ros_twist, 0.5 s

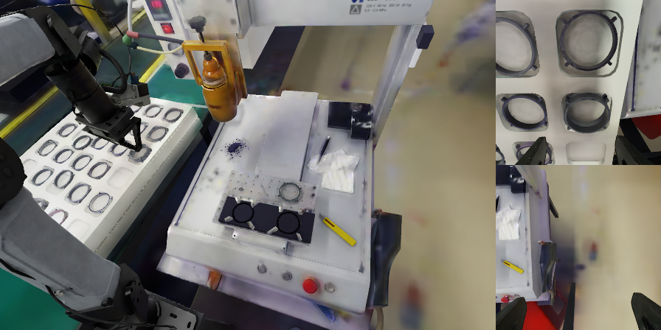R 274 -294 320, 48 0 -88, 2 -100 0, 92. L 287 412 156, -1 0 -100, -12 -99 0, 60. Camera 58 -17 522, 51 31 -80, 32 -93 -15

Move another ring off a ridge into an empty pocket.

right_twist: {linear: {x: 0.000, y: 0.000, z: 0.000}, angular: {x: 0.00, y: 0.00, z: 0.00}}
right_gripper: {position: 0.092}
left_twist: {linear: {x: 0.001, y: -0.001, z: -0.002}, angular: {x: 0.00, y: 0.00, z: 0.00}}
left_gripper: {position: 0.061}
